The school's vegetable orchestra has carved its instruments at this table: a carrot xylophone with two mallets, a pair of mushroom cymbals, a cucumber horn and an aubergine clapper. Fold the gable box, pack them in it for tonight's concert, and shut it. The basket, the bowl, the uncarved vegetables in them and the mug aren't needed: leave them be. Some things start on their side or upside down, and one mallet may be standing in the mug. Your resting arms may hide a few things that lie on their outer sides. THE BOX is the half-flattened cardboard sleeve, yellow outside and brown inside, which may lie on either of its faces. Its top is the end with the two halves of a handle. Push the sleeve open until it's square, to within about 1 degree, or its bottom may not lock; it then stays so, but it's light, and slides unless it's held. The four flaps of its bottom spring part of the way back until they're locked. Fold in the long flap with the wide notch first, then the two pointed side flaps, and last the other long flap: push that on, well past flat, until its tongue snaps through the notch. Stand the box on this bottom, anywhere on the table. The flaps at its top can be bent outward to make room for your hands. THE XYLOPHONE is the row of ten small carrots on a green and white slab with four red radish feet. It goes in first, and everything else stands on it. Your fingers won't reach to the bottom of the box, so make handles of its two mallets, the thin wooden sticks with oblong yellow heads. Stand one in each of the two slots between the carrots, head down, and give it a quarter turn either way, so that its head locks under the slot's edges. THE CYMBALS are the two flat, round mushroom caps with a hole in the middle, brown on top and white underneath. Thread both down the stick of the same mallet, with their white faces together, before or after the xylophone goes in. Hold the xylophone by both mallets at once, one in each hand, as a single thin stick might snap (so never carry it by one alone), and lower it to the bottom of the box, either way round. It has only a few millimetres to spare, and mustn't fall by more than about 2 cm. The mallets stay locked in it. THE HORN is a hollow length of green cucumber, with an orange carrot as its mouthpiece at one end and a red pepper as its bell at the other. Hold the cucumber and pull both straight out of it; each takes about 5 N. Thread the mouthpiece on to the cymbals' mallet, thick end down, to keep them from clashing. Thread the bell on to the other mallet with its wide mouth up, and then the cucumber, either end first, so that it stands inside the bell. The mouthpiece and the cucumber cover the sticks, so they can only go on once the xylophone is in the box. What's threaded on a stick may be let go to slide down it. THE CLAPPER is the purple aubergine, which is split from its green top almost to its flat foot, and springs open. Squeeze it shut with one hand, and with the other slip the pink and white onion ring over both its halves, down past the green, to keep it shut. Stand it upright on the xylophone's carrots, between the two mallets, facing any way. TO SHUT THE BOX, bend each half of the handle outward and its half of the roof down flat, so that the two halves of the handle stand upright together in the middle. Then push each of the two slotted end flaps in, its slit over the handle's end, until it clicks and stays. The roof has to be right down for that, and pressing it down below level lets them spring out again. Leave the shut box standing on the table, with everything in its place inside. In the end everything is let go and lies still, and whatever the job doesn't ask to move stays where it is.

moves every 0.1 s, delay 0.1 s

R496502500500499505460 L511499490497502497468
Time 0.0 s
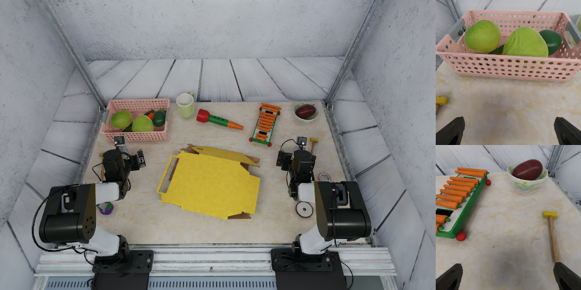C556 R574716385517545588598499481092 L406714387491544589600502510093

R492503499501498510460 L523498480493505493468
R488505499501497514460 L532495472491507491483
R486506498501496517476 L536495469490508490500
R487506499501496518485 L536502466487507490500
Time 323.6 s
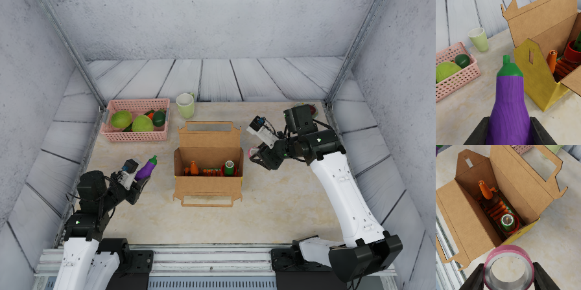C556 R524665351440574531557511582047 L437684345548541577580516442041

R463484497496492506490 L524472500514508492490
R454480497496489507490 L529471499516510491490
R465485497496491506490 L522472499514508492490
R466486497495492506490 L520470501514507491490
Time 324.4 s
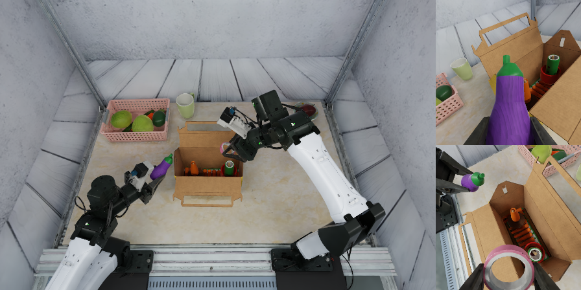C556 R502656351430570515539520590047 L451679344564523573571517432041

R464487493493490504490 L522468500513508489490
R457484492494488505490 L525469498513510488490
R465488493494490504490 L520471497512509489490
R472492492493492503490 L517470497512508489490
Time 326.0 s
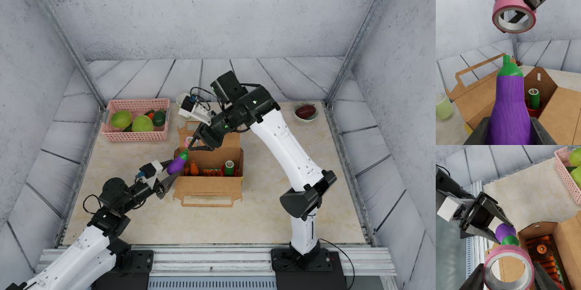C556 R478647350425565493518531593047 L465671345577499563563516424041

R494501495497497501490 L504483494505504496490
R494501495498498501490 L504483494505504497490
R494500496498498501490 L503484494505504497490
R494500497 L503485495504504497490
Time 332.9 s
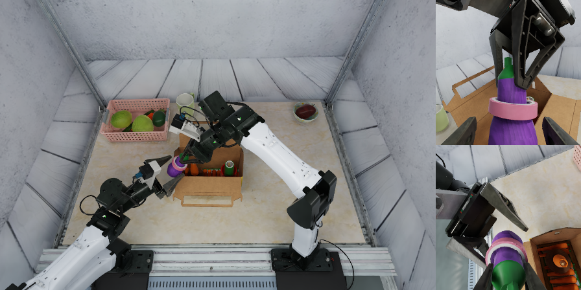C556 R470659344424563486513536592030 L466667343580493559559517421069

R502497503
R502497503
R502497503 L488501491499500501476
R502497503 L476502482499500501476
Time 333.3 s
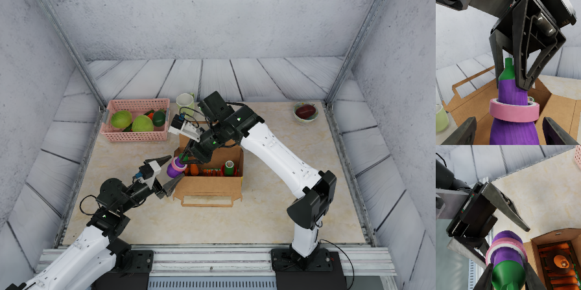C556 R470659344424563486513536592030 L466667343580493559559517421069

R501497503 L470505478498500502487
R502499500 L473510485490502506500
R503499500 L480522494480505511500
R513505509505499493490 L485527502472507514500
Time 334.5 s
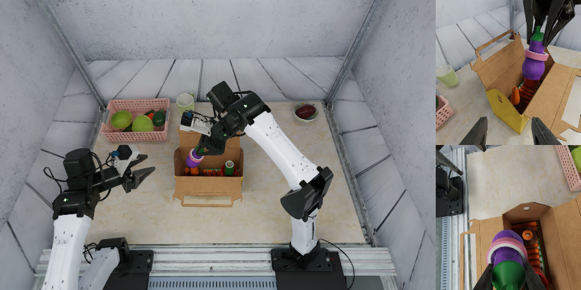C556 R483662353439579497514515598030 L445664344577532556557506418046

R521528517508495484490 L498514488487505504500
R518533515506496483490 L502518484490504501500
R513529512504496486490 L502510486494503500500
R508534509501498486490 L502507490495502499500
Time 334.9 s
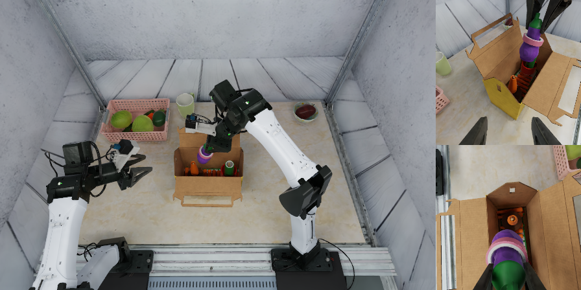C556 R489666358449586503511503599030 L443666344576542549554501416046

R504536506499499486490 L501505492496502499500
R502536505499500486490 L501504494497501499500
R500531504498499489490 L501502496
R499528502498499490490 L502500497
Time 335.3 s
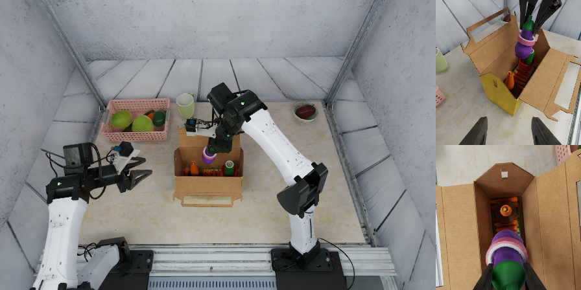C556 R490671360458591505511499599030 L443668343576544547553498415046

R499526502498500491490 L502500498
R499526502498500492490
R498527501498500492490
R498527502498500492490
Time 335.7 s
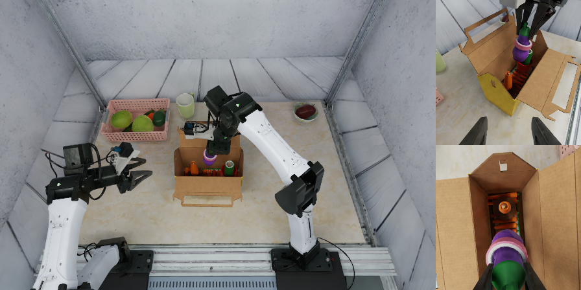C556 R490674360462593506511498599030 L444668342577543547553498415046

R497526502498500492490
R497524502498500493490
R498522502497500494490
R499519502497500495490
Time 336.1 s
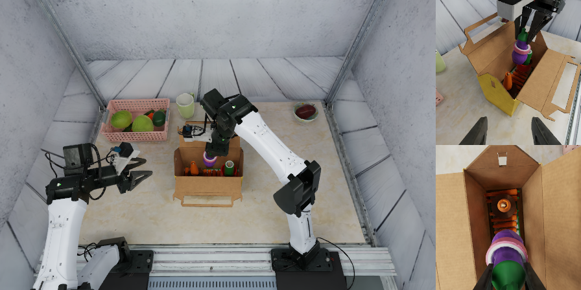C556 R490677360466594506511497599030 L444667342577543547553498415046

R499518501497500495490
R499516501497500496490
R500515500498500496490
R500513500498500496490
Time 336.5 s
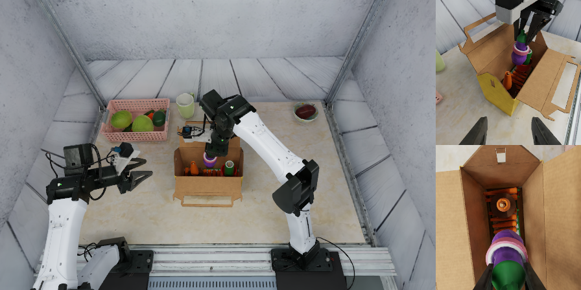C556 R490679361467594506511498599030 L444668342577543547553497415046

R500509499498500497490
R499505500
hold
R501498499
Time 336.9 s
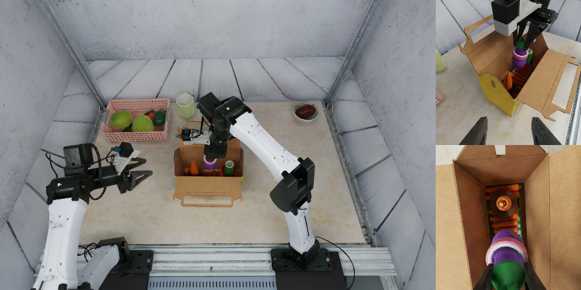C556 R490683361470595504511500599030 L444668342577543547553497415046

R501496499
R501496499
R500496499
R500496500
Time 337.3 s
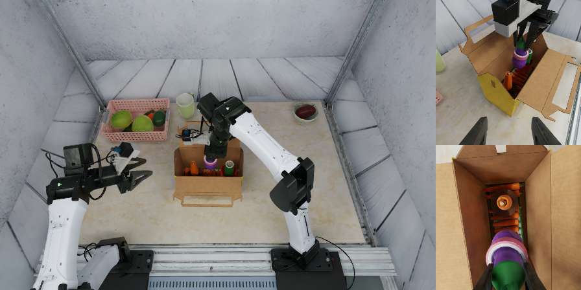C556 R490683361471596503511500599030 L444668342577543547553497415046

R500497500
hold
hold
hold
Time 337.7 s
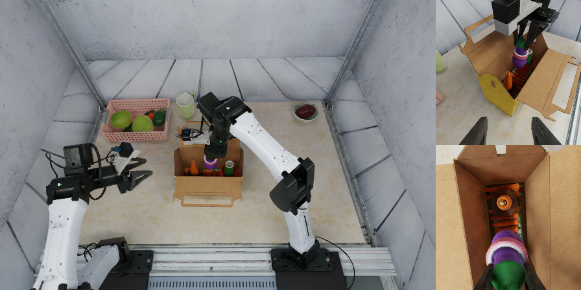C556 R490682361471596503511500599030 L444668342577543547553497415046

R500513499
R500527499
R500538499
R497532502503500503490
R494517506506500505490
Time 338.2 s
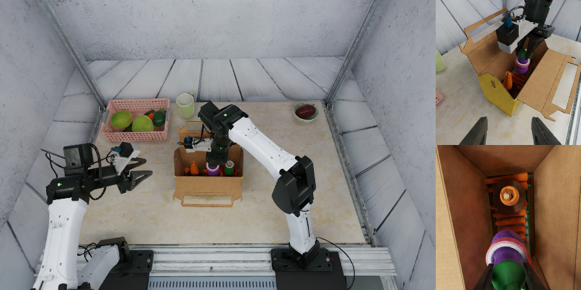C556 R491693359475597499511504599030 L444668342577543547553497415046

R493509507507500506490
R494506506506500506490
R496508503505500504490
R497508502504500503490
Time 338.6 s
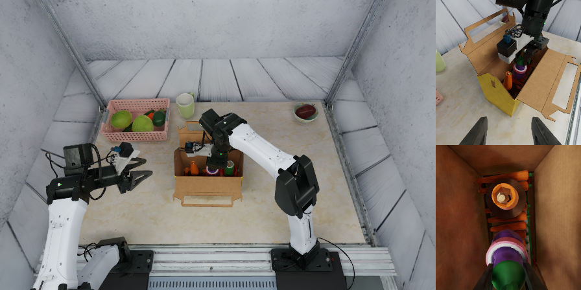C556 R491700360473596501511502599030 L444668342577543547553497415046

R497505502503500503490
R497502502503500503490
R498502501503500503490
R499503500502500502490
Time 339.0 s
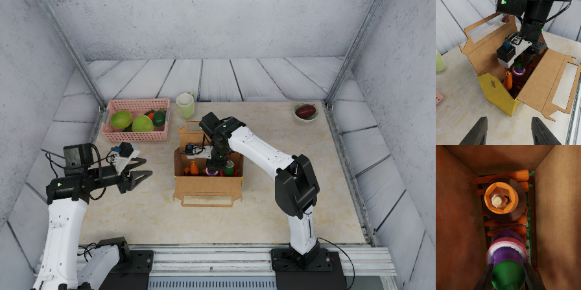C556 R490703360472596502511501599030 L444668342577543547553497415046

R500504499
R500503500
R500503499
R500503499
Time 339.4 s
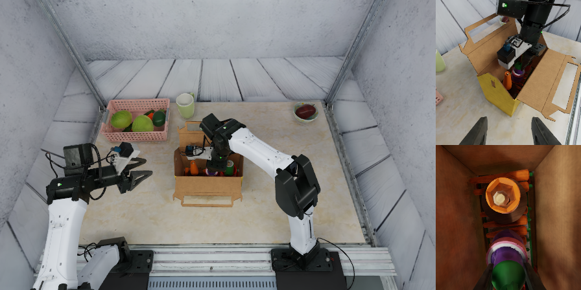C556 R490705360471596503511500599029 L444668342577543547553497415046

R500503500
R500503500
R500503500
R500503500
R500503500
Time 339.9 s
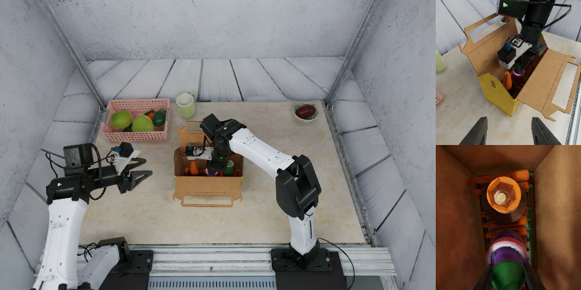C556 R490705360471596503511500599029 L444668342577543547553497415046

R499503500
R499503500
R499503500
R499503500
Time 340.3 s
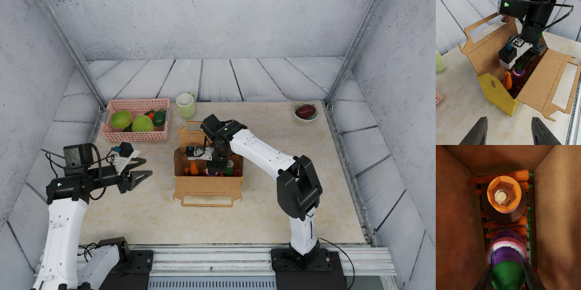C556 R490705360470595504511499599029 L444668342577543547553497415046

R499503500
R499502501
R499502500500500500518
R499502500500500500518
R500502500500500500516
hold
R502500498
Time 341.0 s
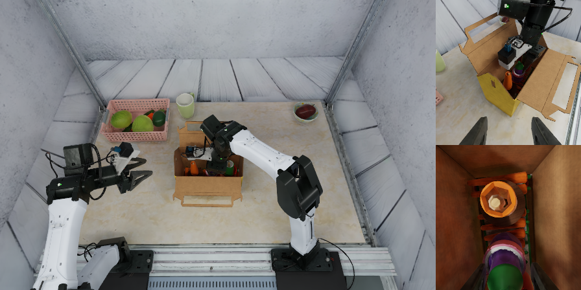C556 R490705360469595505511498599046 L444668342577543547553497415046

R502500498
R502487498
R502474498
R501461499
R501455499
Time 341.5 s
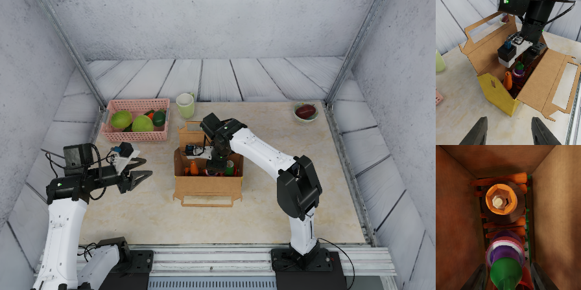C556 R489701361469595505511499599046 L444668342577543547553497415046

R505456494500499498500
R508459490500498497500
R509472488500498496500
R514484481506494496500
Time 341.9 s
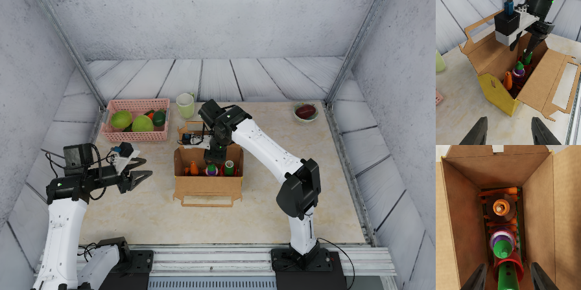C556 R488686361467594508511496599046 L444668342577543547553497415046

R518492475513491496500
R521490469520488498500
R517476473527486502500
R512472483529488505500 L506499514500504503500
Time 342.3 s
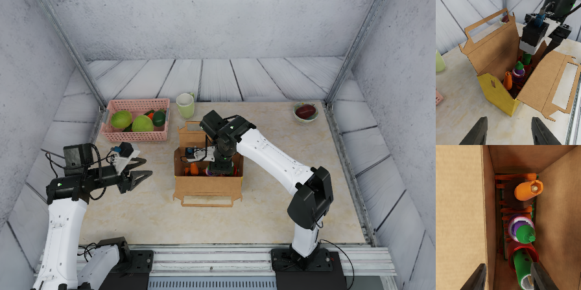C556 R494688350473596510501490599046 L444668342577543547553497415046

R509477490527490506500 L512498528501507505500
R508484493524492505500 L516495539503509508500
R508486493522492504500 L515493547505509509500
R508484491522492505500 L514490547508510510500
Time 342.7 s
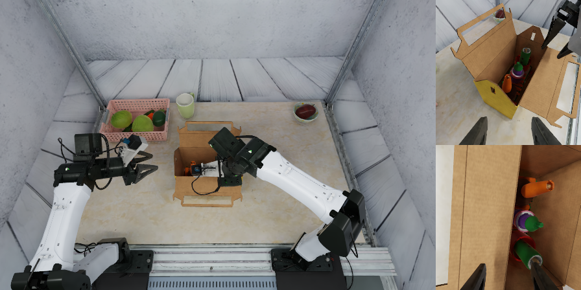C556 R498684342468591525491471595046 L447669347579547540547495412046

R508481490522493506500 L514486544510510510500
R509481488522494507500 L515487544510511510500
R509480487522494507500 L516491542508512510500
R509482488522495507500 L516494541506513510500
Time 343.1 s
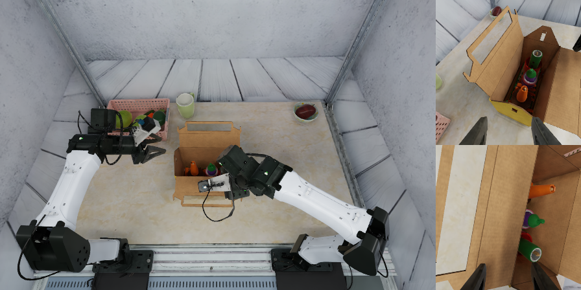C556 R502683334461584538483454587046 L453667364578553532536503407046

R509481487522495508500 L516496539505513510500
R510481487522496509500 L516497537504514510500
R511481487521497510500 L516498535503514509500
R511482487521498511500 L517499534503514509500
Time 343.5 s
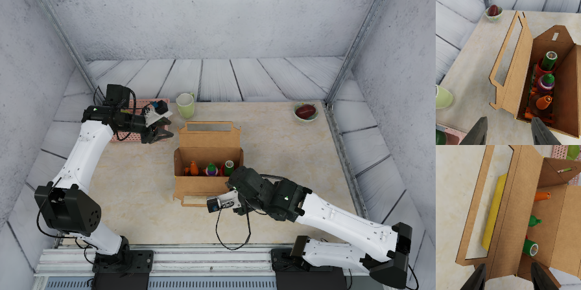C556 R506682326453575547479439576046 L459665379577558525523511403046

R511484487521499512500 L517502533502515510500
R510486488520500512500 L516503531501515510500
R510494489521501514500 L510505516499511508500
R510500492520502516500 L503509499496507505500
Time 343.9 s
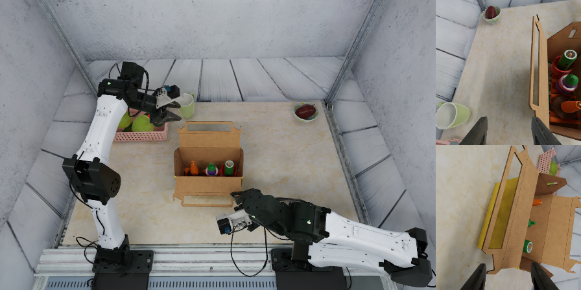C556 R509682318443562555478425562046 L465663394575563519508520402046

R509501497517503516500 L499509487494504504500
R506497503514505516500 L499504491497502502500
R502493505511506516500 L500502495
R501495504509505514500 L501502497
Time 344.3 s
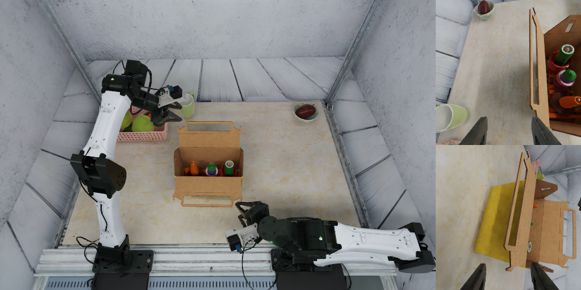C556 R512688313436548560484415550046 L465665393574566515504517402046

R501494504508505514500 L501501497
R501491505507505513500 L501501498
R501491504506505512500
R501490504505504512500
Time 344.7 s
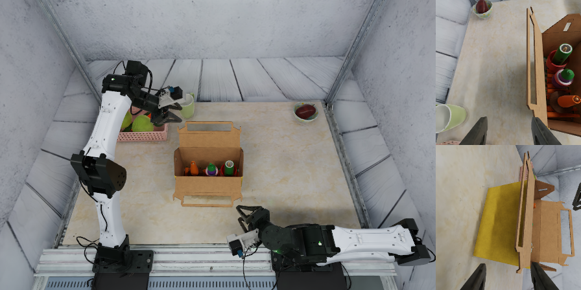C556 R513692313434540563489412545046 L465666392574566513504516401046

R502491503505504511500
R502492503505504511500
R502490504504504509500
R502489505503504508500
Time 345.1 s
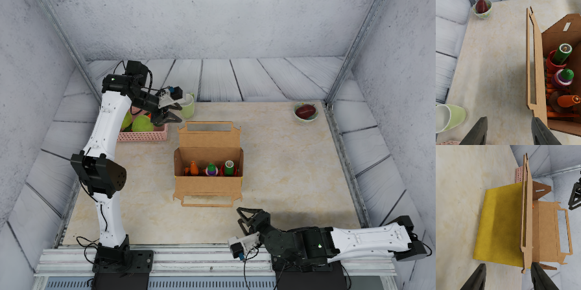C556 R513694312432536564493410543046 L465666392573566513504516401046

R501486506502504508500
R501487505502503507500
R501488505502503507500
R501489505502503506500
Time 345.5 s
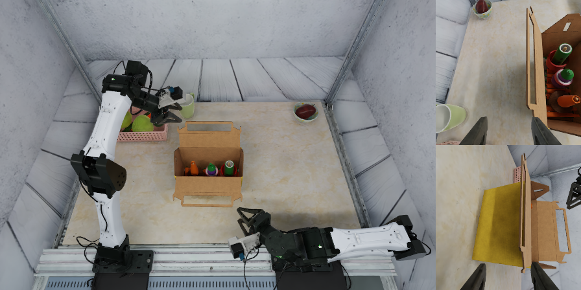C556 R513693312432534564494409542046 L465666392573566513504516401046

R501491504502503505500
R501494503501502503500
R501496502
hold
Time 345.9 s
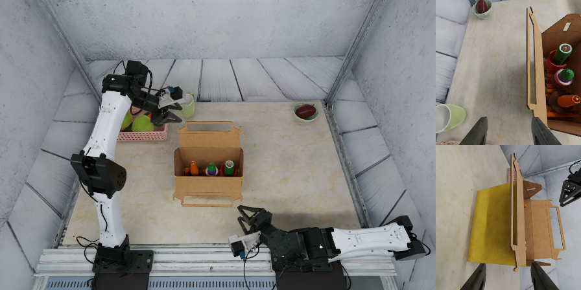C556 R513691313431529566500409541046 L465666392573566513504516401046

hold
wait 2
R494502506 L506504493498502501500
R488504512 L511509486496504503500
R481507515 L516514485495505503500
